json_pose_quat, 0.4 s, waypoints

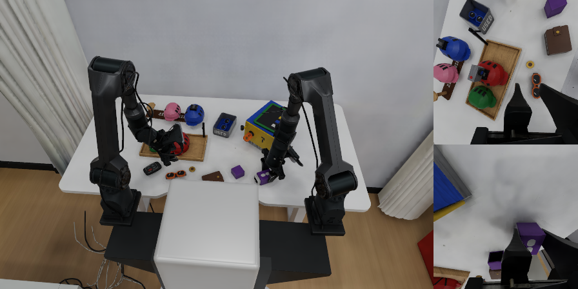R 230 -177 23, -8 15 -99, -91 -40 1, 42. L 256 189 100, 30 -34 -89, -94 -28 -21, 42. Camera -478 -11 983, 67 3 -74, 5 -100 0
{"right": {"position": [0.230, -0.177, 0.023], "rotation": [0.041, -0.835, 0.544, 0.074], "gripper": 0.042}, "left": {"position": [0.256, 0.189, 0.100], "rotation": [0.043, 0.766, -0.599, 0.231], "gripper": 0.042}}

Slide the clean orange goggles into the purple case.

{"right": {"position": [0.230, -0.179, 0.021], "rotation": [0.037, -0.835, 0.545, 0.067], "gripper": 0.000}, "left": {"position": [0.215, 0.214, 0.047], "rotation": [0.131, 0.775, -0.578, 0.216], "gripper": 0.043}}
